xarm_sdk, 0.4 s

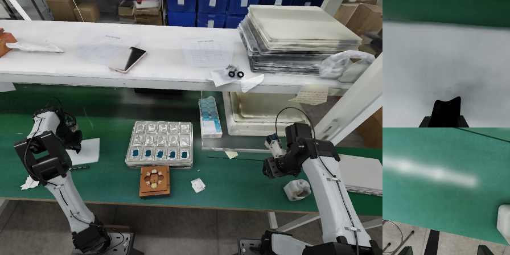R 242 -315 827, 21 6 -97, 23 -97 -1, 56. L 385 552 683, 3 2 -100, 32 -95 -1, 22. Camera -69 -8 1466, 62 1 -79, 4 -100 2
right.set_servo_cartesian([242.2, -315.2, 827.2, -179.2, -12.9, 13.1])
right.set_gripper_position(516)
left.set_servo_cartesian([384.7, 551.9, 682.6, -179.4, -1.9, 18.8])
left.set_gripper_position(204)

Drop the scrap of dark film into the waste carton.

right.set_servo_cartesian([241.4, -316.8, 829.0, -179.7, -13.3, 12.6])
right.set_gripper_position(525)
left.set_servo_cartesian([338.9, 547.0, 738.9, -178.0, -7.6, 19.3])
left.set_gripper_position(0)
